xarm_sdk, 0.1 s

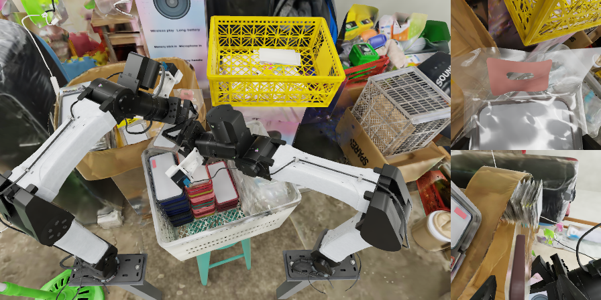R 241 99 984, 38 87 -32, 4 33 94, 57. L 339 81 974, 46 -49 -74, -43 -85 30, 83. Camera -170 -26 1528, 57 -1 -82, -2 -100 0
right.set_servo_cartesian([241.3, 98.6, 984.2, 108.9, 5.2, 158.1])
right.set_gripper_position(513)
left.set_servo_cartesian([339.3, 81.1, 974.4, 158.2, -36.8, -13.2])
left.set_gripper_position(743)

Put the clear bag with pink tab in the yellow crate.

right.set_servo_cartesian([241.6, 97.7, 984.9, 108.8, 5.2, 158.1])
right.set_gripper_position(143)
left.set_servo_cartesian([340.5, 79.4, 977.0, 157.4, -37.5, -13.0])
left.set_gripper_position(655)
